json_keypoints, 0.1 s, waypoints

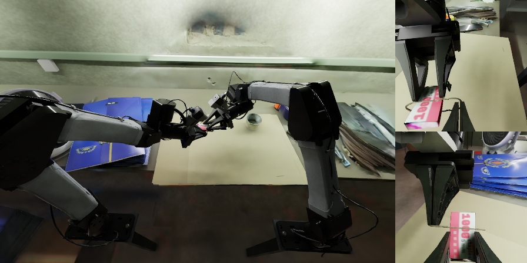R 346 -4 133, -37 86 -34, 92 39 -3, 31. L 297 10 135, 28 -86 -42, -95 -30 -2, 4. Camera -88 17 582, 66 3 -75, 4 -100 0
{"right": {"points": [390.9, -107.7, 173.6, 322.7, -13.9, 133.5, 369.7, 5.8, 132.2]}, "left": {"points": [263.8, 114.0, 185.5, 285.9, 6.9, 134.6, 308.5, 13.9, 135.1]}}

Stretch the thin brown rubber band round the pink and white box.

{"right": {"points": [390.3, -108.0, 173.6, 326.0, -12.4, 133.7, 364.4, 3.7, 132.4]}, "left": {"points": [266.6, 116.5, 184.6, 296.4, 11.8, 133.2, 315.2, 18.8, 133.6]}}
